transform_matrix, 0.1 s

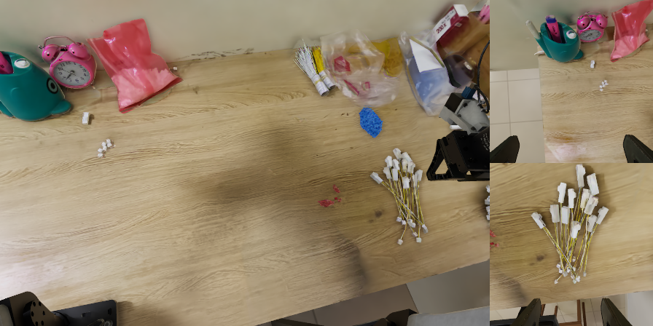R 279 -375 130, -2 1 -100, 7 -100 -1, 54. L 261 359 310, 45 10 -89, 22 -97 0, 92. Camera 56 10 565, 44 -7 -90, 5 -99 10
right matrix: 0.997 0.074 -0.023 0.279 0.075 -0.997 0.006 -0.375 -0.023 -0.008 -1.000 0.130; gripper: 0.054
left matrix: 0.865 0.224 0.449 0.261 0.199 -0.975 0.102 0.359 0.461 0.001 -0.887 0.310; gripper: 0.092

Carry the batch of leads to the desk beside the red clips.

right matrix: 0.997 0.074 -0.015 0.279 0.074 -0.997 0.006 -0.376 -0.014 -0.007 -1.000 0.133; gripper: 0.055
left matrix: 0.864 0.224 0.450 0.262 0.199 -0.975 0.103 0.359 0.462 0.001 -0.887 0.310
